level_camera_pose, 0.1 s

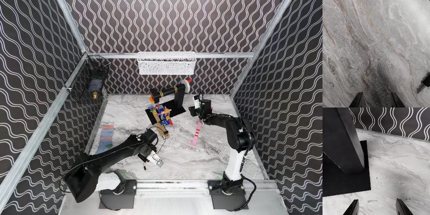R 239 808 648, -28 55 79, 95 5 30, 46. L -60 829 288, 27 96 7, -63 23 -74, 34. Camera 900, 0 78 63, 100 0 0
R560702412472555579595505530046 L485707322527596507437523426034

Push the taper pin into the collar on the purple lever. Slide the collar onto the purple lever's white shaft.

R576701418490553584599497514046 L480709318516599504431514429035
